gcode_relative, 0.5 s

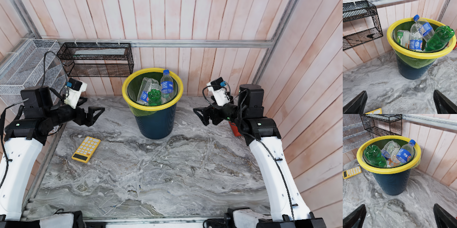R 347 -192 365, 71 58 -40, 63 -77 -1, 90. L 360 228 355, 74 -52 -43, -57 -82 1, 90. Camera -119 -50 874, 64 -2 -77, -2 -100 1

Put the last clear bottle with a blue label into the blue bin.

T1 G91 G1 X0.0 Y0.0 Z0.0 A0.0 B0.0 C0.0 S90.8
T2 G91 G1 X-0.5 Y-0.2 Z0.2 A-0.1 B0.1 C0.0 S90.3
